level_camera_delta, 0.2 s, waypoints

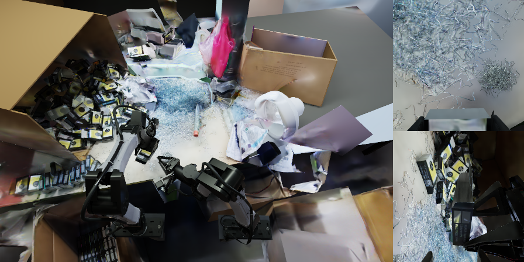R -154 880 364, -84 6 54, 2 -99 15, 36. L -206 865 435, 11 95 28, 93 0 -38, 56. Camera 978, 1 86 51, 100 -1 0

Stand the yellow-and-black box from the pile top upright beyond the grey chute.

R492496501500498502499 L506499498500502498497
